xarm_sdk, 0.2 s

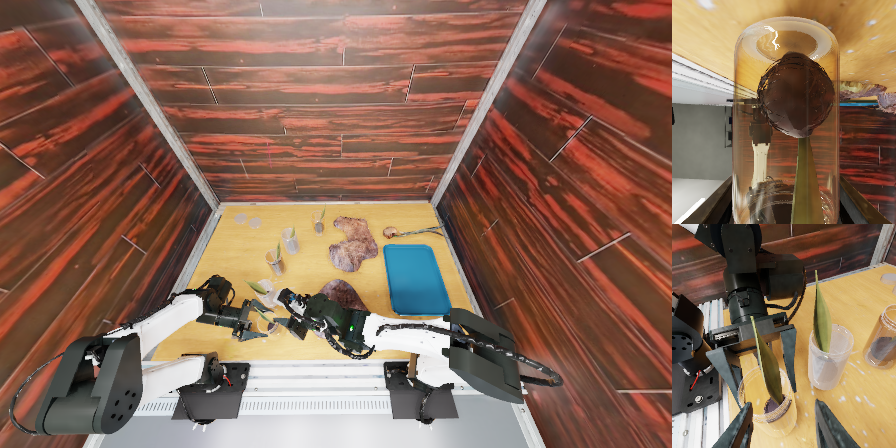R 142 96 172, 26 90 -36, 94 -32 -10, 44. L 130 155 97, -7 -91 -42, 100 -8 0, 64. Camera -46 -66 797, 64 0 -77, -1 -100 -1
right.set_servo_cartesian([141.6, 95.7, 172.2, -164.0, -68.0, 56.5])
right.set_gripper_position(405)
left.set_servo_cartesian([129.8, 155.2, 97.0, -179.5, 65.2, 85.8])
left.set_gripper_position(589)

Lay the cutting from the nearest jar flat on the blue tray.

right.set_servo_cartesian([132.0, 112.5, 176.9, -161.2, -72.4, 60.9])
right.set_gripper_position(415)
left.set_servo_cartesian([129.7, 155.2, 97.0, -179.6, 65.2, 85.7])
left.set_gripper_position(528)
